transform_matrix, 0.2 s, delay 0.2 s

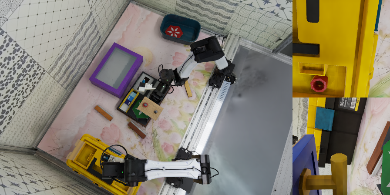R 274 100 108, 11 99 -12, 19 -14 -97, 11. L 228 423 229, 15 6 -99, 3 -100 -6, 37. Camera 158 376 1189, 14 -28 -95, -89 -45 0
right matrix: 0.976 0.191 0.106 0.274 -0.080 -0.142 0.987 0.100 0.204 -0.971 -0.123 0.108; gripper: 0.011
left matrix: 0.987 0.033 0.155 0.228 0.024 -0.998 0.061 0.423 0.156 -0.057 -0.986 0.229; gripper: 0.037

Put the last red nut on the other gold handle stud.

right matrix: 0.976 0.191 0.106 0.274 -0.080 -0.141 0.987 0.100 0.203 -0.971 -0.122 0.108; gripper: 0.000
left matrix: 0.917 0.389 0.093 0.216 0.388 -0.921 0.034 0.464 0.099 0.004 -0.995 0.233; gripper: 0.038
